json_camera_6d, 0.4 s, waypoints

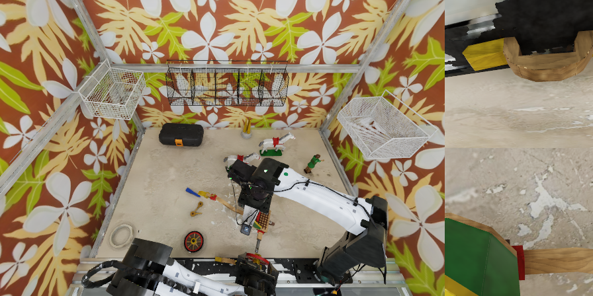R 102 223 641, -6 65 76, -93 -31 19, 4. L 115 376 584, 27 -6 96, -94 -25 25, 77. Camera 799, 0 -63 -78
{"right": {"position": [0.102, 0.223, 0.641], "rotation": [-0.360, 0.697, -0.620, -0.931, -0.310, 0.193], "gripper": 0.004}, "left": {"position": [0.115, 0.376, 0.584], "rotation": [-0.224, 0.967, 0.119, -0.936, -0.248, 0.251], "gripper": 0.077}}

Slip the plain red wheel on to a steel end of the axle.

{"right": {"position": [0.102, 0.223, 0.641], "rotation": [-0.360, 0.697, -0.620, -0.931, -0.311, 0.192], "gripper": 0.000}, "left": {"position": [0.108, 0.381, 0.591], "rotation": [-0.243, 0.963, 0.114, -0.936, -0.264, 0.232], "gripper": 0.036}}
